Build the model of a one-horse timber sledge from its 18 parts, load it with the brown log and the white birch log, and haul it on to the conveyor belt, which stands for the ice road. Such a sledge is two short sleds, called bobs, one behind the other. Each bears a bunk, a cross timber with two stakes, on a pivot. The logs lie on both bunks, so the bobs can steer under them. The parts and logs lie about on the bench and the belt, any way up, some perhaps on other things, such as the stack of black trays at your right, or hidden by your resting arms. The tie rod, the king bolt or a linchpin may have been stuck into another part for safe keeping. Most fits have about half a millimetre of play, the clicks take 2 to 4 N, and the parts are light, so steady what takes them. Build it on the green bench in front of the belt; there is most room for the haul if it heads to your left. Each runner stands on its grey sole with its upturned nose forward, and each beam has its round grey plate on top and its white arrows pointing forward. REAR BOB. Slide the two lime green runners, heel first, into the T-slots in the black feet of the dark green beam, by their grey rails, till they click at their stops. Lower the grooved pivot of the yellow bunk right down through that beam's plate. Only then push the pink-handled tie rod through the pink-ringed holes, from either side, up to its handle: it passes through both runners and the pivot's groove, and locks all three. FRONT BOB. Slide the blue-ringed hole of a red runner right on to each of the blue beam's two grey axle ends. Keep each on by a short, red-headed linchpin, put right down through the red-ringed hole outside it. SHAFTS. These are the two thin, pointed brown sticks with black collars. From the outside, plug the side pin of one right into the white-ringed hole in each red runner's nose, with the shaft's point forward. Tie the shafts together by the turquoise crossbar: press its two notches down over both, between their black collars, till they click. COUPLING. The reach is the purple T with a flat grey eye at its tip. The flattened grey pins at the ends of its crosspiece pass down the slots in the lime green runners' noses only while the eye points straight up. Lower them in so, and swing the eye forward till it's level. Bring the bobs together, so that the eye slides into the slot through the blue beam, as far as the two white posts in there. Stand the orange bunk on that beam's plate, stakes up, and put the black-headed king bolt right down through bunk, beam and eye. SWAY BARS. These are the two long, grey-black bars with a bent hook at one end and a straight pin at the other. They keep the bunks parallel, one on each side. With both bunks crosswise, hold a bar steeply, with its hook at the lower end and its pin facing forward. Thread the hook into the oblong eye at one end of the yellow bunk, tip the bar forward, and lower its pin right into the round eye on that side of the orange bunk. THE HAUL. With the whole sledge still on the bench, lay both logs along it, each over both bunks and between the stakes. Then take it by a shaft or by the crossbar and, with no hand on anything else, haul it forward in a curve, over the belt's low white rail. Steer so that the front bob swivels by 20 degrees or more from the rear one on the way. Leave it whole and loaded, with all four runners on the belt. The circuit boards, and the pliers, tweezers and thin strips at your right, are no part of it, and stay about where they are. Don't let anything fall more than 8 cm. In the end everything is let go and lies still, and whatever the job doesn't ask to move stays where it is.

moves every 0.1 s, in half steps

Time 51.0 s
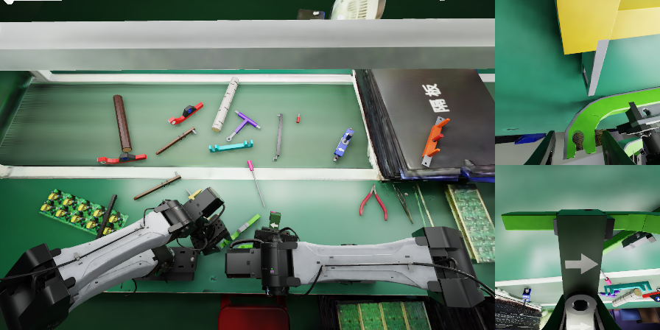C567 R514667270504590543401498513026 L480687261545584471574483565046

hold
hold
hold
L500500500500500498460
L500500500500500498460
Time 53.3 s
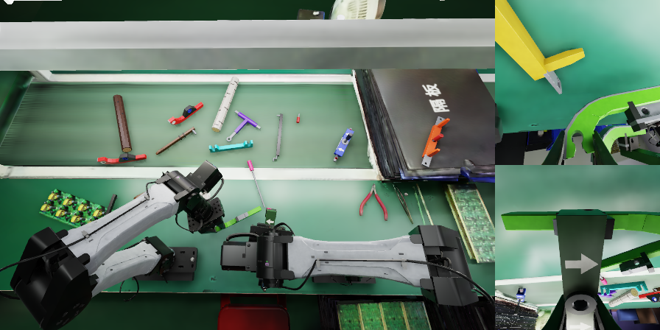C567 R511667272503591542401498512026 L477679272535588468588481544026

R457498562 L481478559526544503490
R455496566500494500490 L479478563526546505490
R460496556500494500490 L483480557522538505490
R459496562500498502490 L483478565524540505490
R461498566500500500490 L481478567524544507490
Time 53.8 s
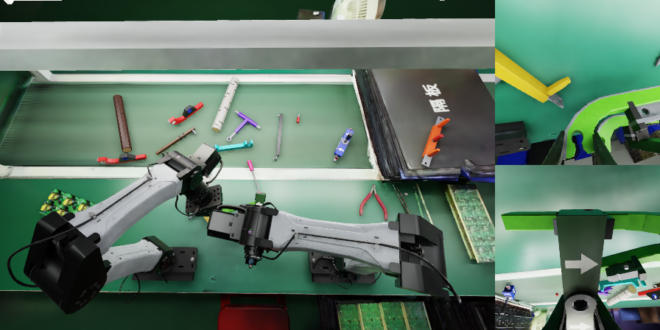C567 R503667286504590542401498514026 L474675283526592472596478518026

R466498554 L485480559522536507490
R480498535 L483478565524540507490
R492498510 L479478565524542507490
R496496502 L483480559520534505490
R498498502 L485480557520530505490
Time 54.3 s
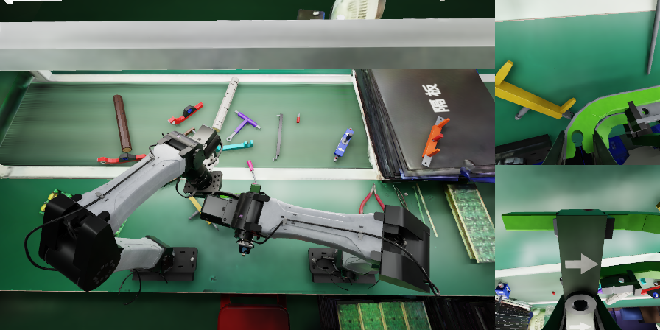C567 R500667291505590543401498515026 L472672295519596478598479495026

R498498502 L486480549516526507490
R498498502 L488478551516522507490
R498498502 L490482544514518505490
R496498502 L497482532512514503490
R496498500 L503482524510512504490
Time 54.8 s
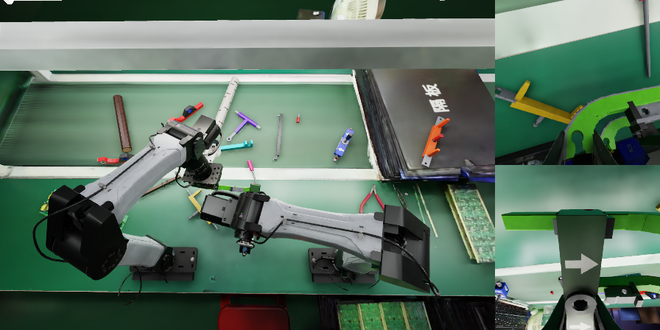C567 R500667291504590543401498514026 L471670301515597482597481484026

L509480522510510502490
L511480520510510502490
L513480517510510502490
L515480517510510502490
L515484515510508502490
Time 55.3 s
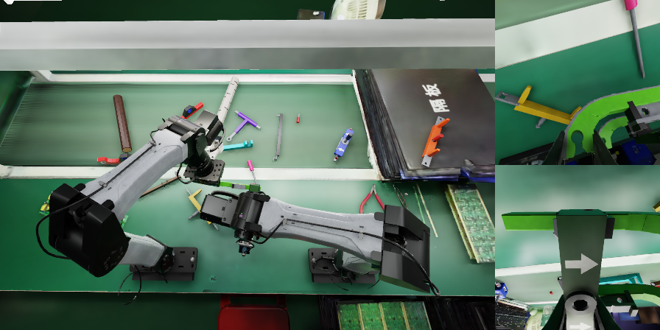C567 R499667291504590542401498514026 L472668303515597483596482480026

L509488514510506502490
L504490510508504502490
L504490510508504502490
L504490510508504502490
L504490510508504502490
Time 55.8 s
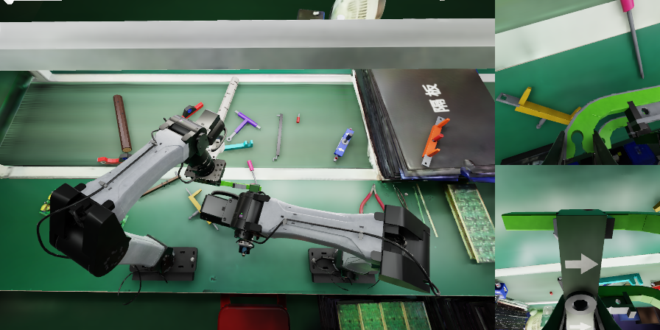C567 R499667291504591542401498514026 L473667304514598485596483478026

L504490510506502502490
L502492508
L500496506
hold
hold
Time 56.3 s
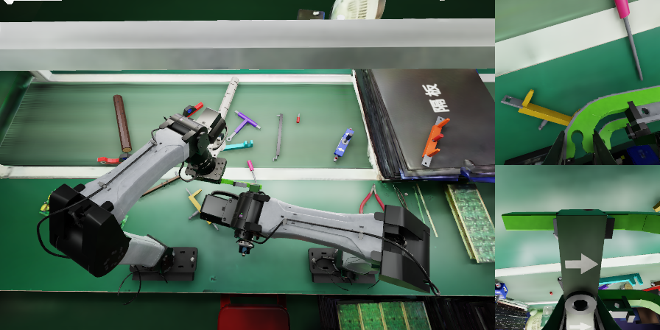C567 R499667291504591542401498514026 L473666305513598487596484477026

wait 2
L504498496
L506496494500500498490
L508496494
L510494494
L508494496
L506494496
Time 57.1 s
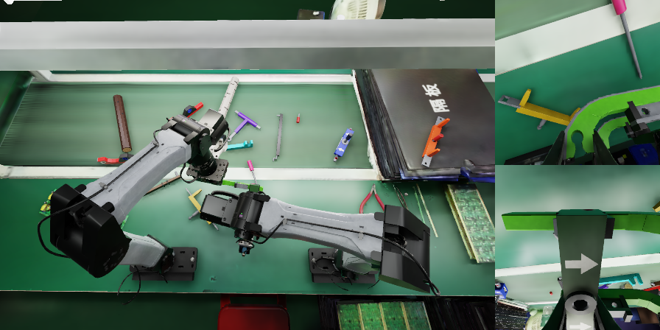C567 R499667291504591542401498514026 L474666304513598486596484475026

L502494498
L502494500
L502494500
L502494500
L502496500
L502496500
L502496500
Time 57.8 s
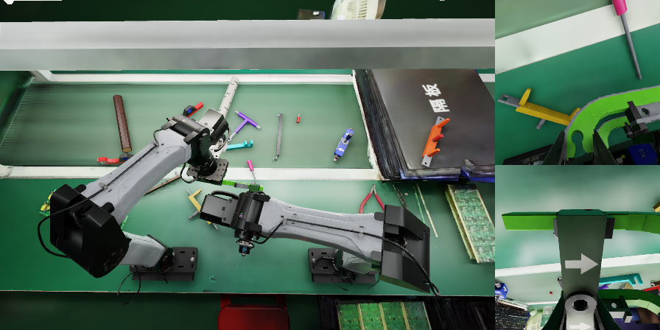C567 R499667291504591542401498514026 L474666304513598487596484476026

L502496498
hold
hold
hold
hold
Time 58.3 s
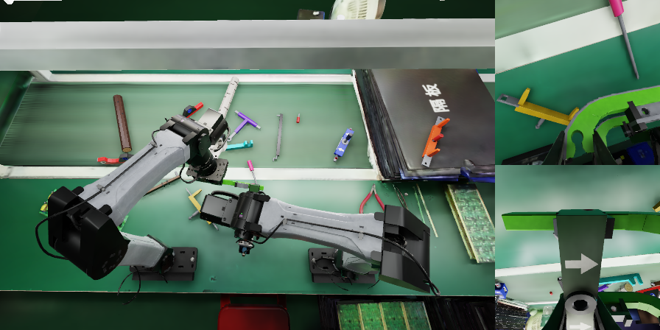C567 R499667291504591542401498514026 L475665304514598487596483477026

hold
L502502500
L504504500
L506504500
L508504498
L512504497
L512504499
L510504502
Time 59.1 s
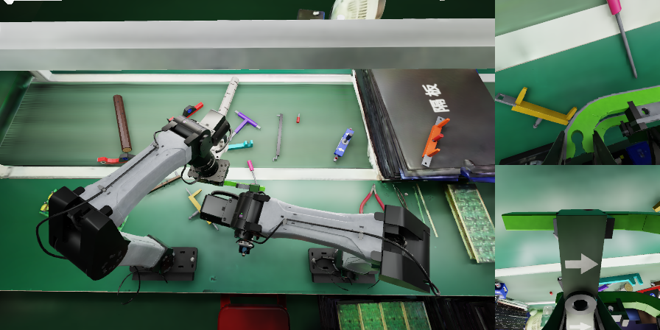C567 R499667291504591542401498514026 L476665303514598487596483477026

L508504504
L506502504
L506504504
L506504504
L506504504
L506504504
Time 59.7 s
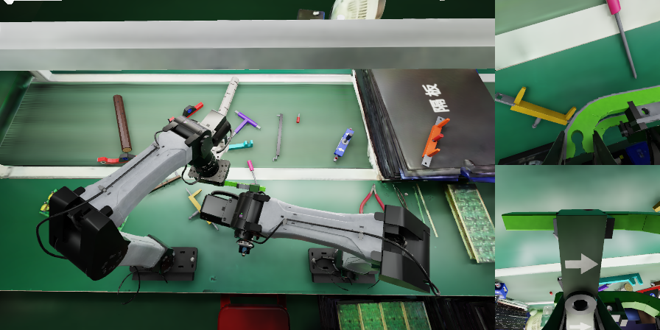C567 R499667291504591542401498514026 L476665303514598487596483477026

L504502506
L502502504
L502502504
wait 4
L506502500
L514502497500498500490
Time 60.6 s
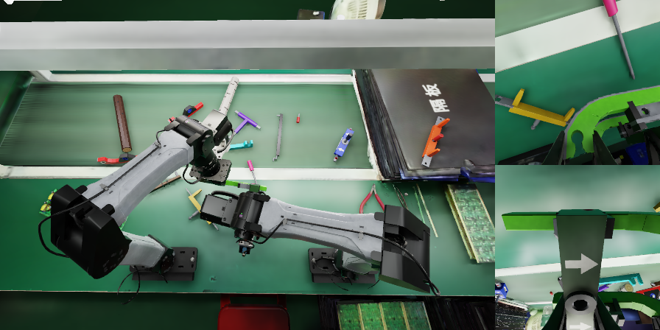C567 R499667291504591542401498514026 L477665303514598487596483476026

R496500500500500502490 L524500497500498498490
R490500502502500506490 L530500499
R476496503502498510490 L540496500502498492490
R466492504503496514490 L546494500501498488490
R458490506505494518490 L552492498501500484490
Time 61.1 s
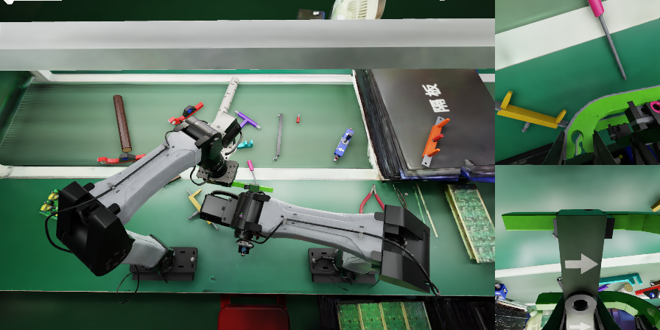C567 R499667291503591542401497514026 L482665302515598486595482476026

R446484508505494524490 L562488497501502480490
R438482509507494528490 L562486499501504478490
R428478509507492530490 L562482501501504474490
R434480509507492528490 L550484502501504478490
R440480509507494526490 L544486500501504480490
R454484508505496520490 L534488500501502486490
R464488508505496516490 L526490501501502488490
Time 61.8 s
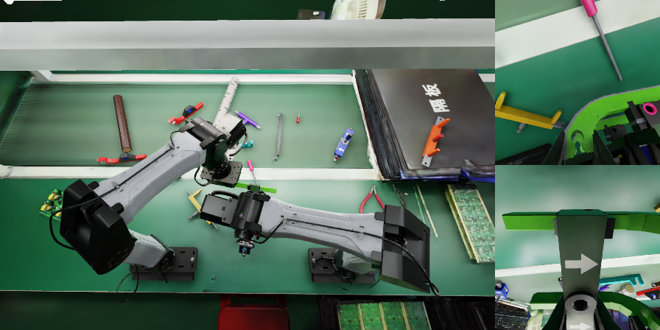C567 R500667291504591542401498514026 L484665302515598486596482476026

R472490507505498512490 L518492501502502492490
R478492507504498510490 L514494501502500494490
R478492507504498510490 L512494501502500494490
R484494505502498508490 L508496502502500496490
R490496504502500506490 L504496502500500498490
R496498504502500502490 L500498500500500500490
R502500504 L496498500500498502490
R502500504502500500490 L494500502
L496500502
L496500502
L496500502
L496500502
L496500502
L496500502
L496500502
hold
L500500502
L504500500
L502500496500502502515
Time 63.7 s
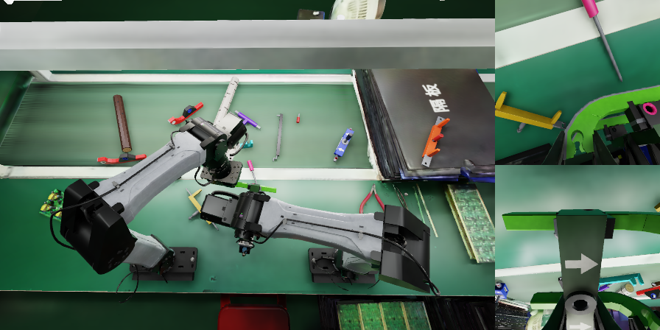C567 R499667291504590542401498514026 L484665302514598486596483477026

L496500492498502504515
L494486494498502502513
R504498498 L490474496
R508500498 L492462502500500502500
R508500498 L492456504500500500500
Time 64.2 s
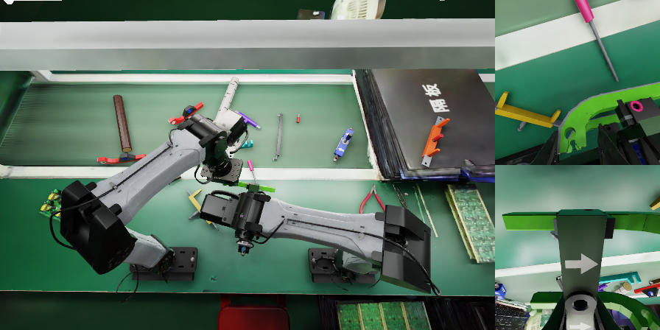C567 R499666292503590543401496514026 L485662303515598488596482477039

R508500498 L490468498
R504502498 L490482494
R502502498 L490492490
L490494490
L490494492
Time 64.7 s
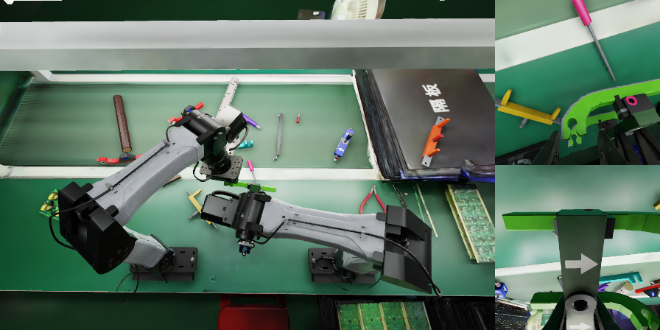C567 R499666291503590543401497514026 L485660304515598488596482477039

L492494492
L492494494
L496494496
L498496498
hold
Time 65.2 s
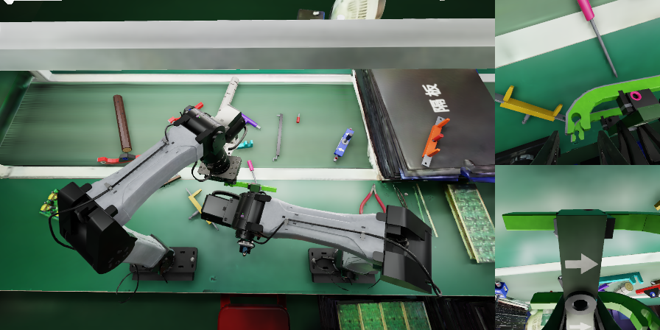C567 R500666291504590543401498514026 L484659303514598487596483477039

hold
hold
R512500493492514506490
R525498487489528515490
R537496480483540521490
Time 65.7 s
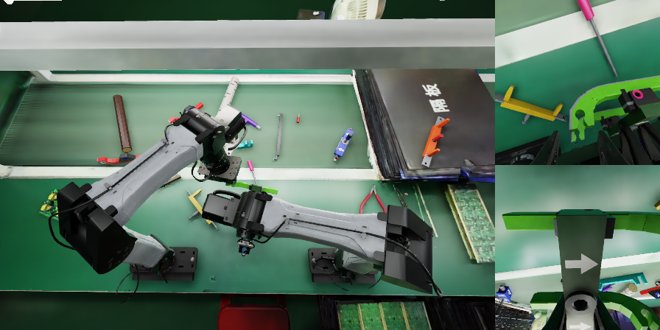C567 R501667291504591540402495520026 L484659303514598487596483476039

R545494478481548525490
R545494476481552525490
R543498472481552525490
R541500472479554523490
R539500474479554523490
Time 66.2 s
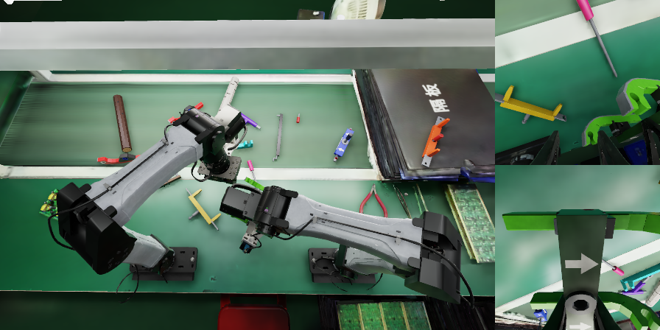C567 R510665288502595530414486549026 L484659303515598487596483476039

R535500478481556523490
R531502479481556523490
R527504485483556521490
R524504491485558521490
R522506497487558521490
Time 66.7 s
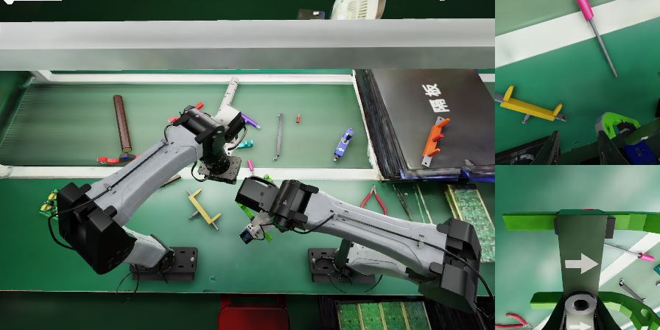C567 R517665286500597522437482576026 L484659303515598487596483476039

R520508501487558521490
R516508505489556519490
R514508507489556519490
R512512509489556519490
R515514511491556518490
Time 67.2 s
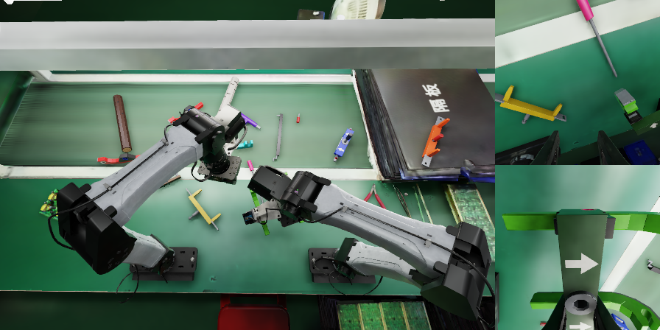C567 R524667288501599517468484593026 L484659303515598487596483476039

R515518511491556516490
R513520511491554516490
R513524511491554514490
R513526511491554514490
R516530509491554514490
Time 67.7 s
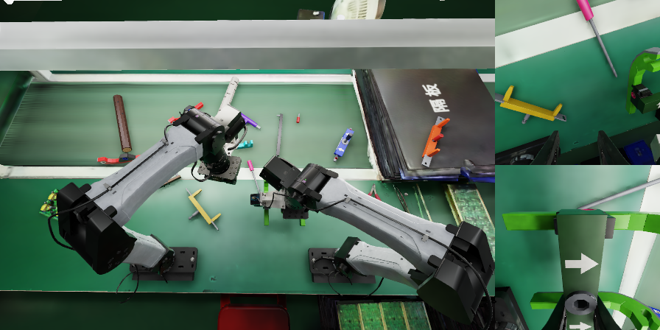C567 R530672290502599512502488599026 L484659303515598487596483476039

R518536509489554513490
R518538507490546510490
R512536507492538510490
R506534506492528510490
R500526506494520508490
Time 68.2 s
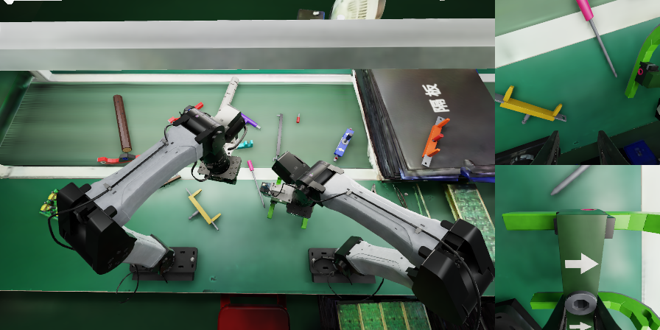C567 R536678291502600506527493596026 L484659303515598487596483476039

R496522502496512508490
R492522498496508506490
R494524494496506504490
R496524494496504504490
R496524494496504504490
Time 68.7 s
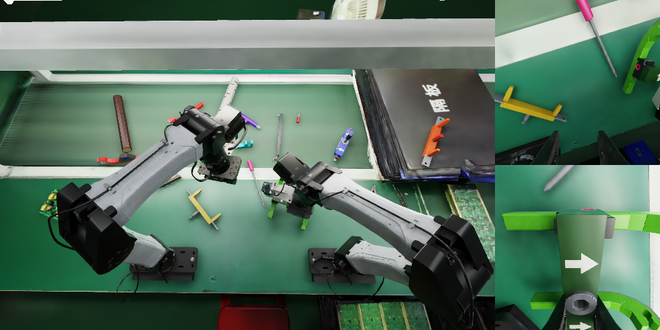C567 R537681291503600505530495595026 L484659303515598487596483476039

R496522494496502504490
R494516496496502504490
R492512498496502504490
R492508498498502506490
R492508498498502506490
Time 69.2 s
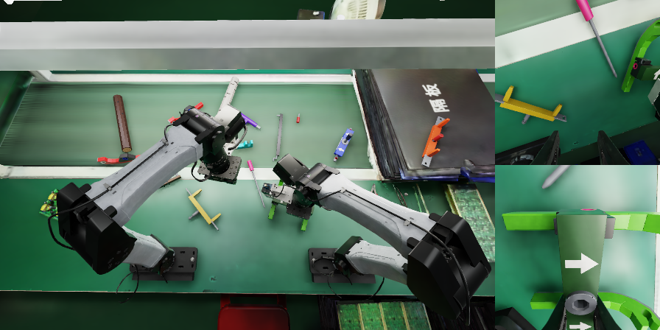C567 R537683291503600504530495595026 L484659303515598487596483476039

R492506498498502506490
R492506496498502506490
R494504498
R496504498
hold
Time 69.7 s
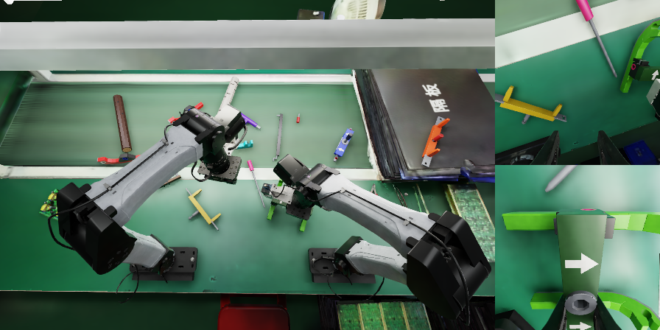C567 R537684290501600503531497595026 L484659303515598487596483476039

hold
hold
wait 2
R502504500
R500508500
R500508500
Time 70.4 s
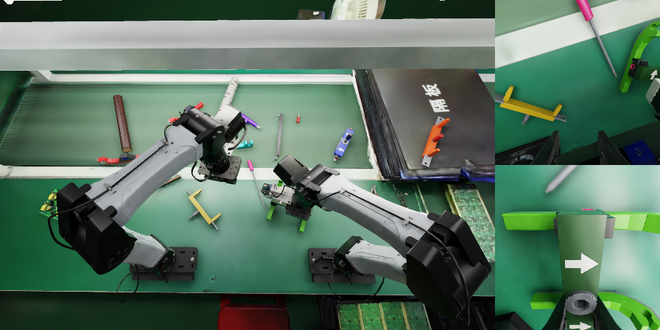C567 R537684290501600503531497595026 L484659303515598487596483476039

R500508500
R500506500
R500504500
R508504492496500496515
R513504483492500492515
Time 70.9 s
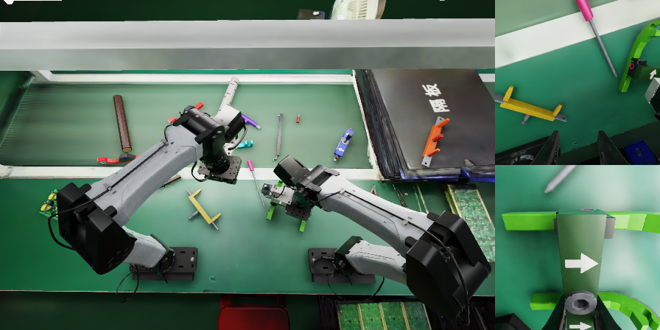C567 R537685290500600503532497595032 L484659303515598487596483476039

R513484485492500492514
R509462488494500494500
R500442498498500498500
R490430510504500504500
R492448508
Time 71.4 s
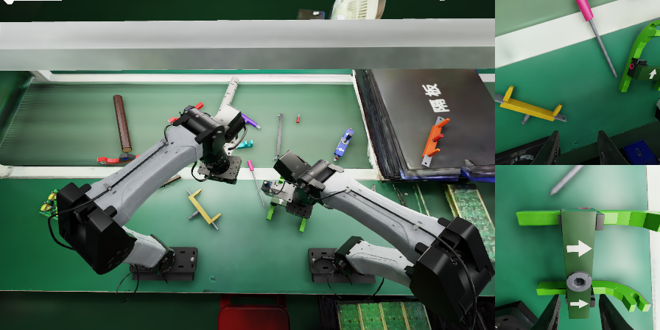C567 R536678291500600504532496595039 L484659303515598487596483476039

R500470500
R506486494
R504490494
R502490498
R500490500
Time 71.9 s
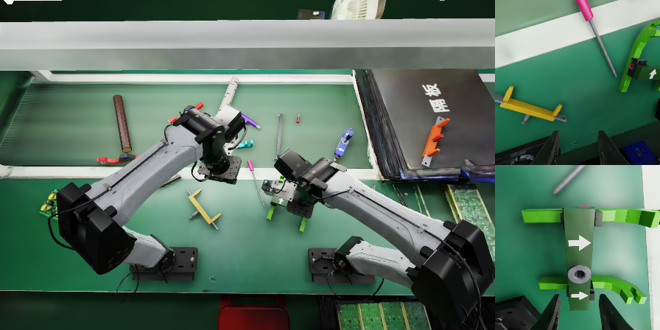C567 R537676290501600503532497595039 L484659303515598487596483476039

R498490502
R498492502
R498496500
hold
hold
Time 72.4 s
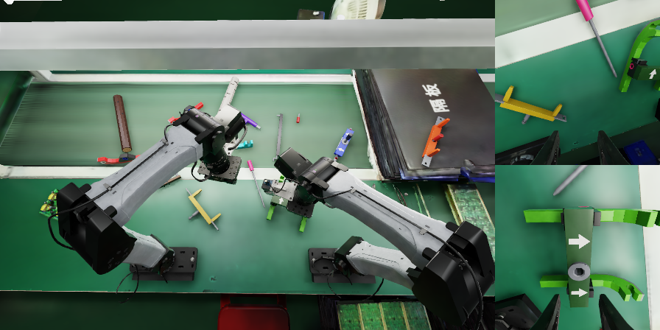C567 R536675290501600503532497595039 L484659303515598487596483476039

hold
L498482496516504491500
L496462490529506485500
R496500500500498502500 L493448484541508478500
R492500500500494506500 L491444486545510476500
R462494504498484510500 L493456488541510480500
